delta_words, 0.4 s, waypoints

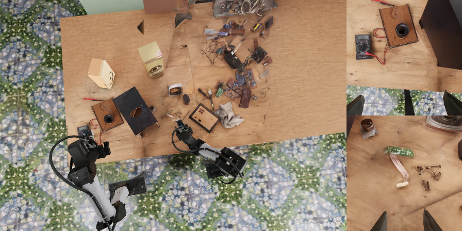R 42 1265 177, -40 61 68, 86 -1 52, 40. L -372 989 42, -9 88 47, 98 -1 20, 92. Camera 1307, 0 98 19, 100 0 0

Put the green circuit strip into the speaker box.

R left 31 down 28 away 45 ccw 1 close 1 L right 0
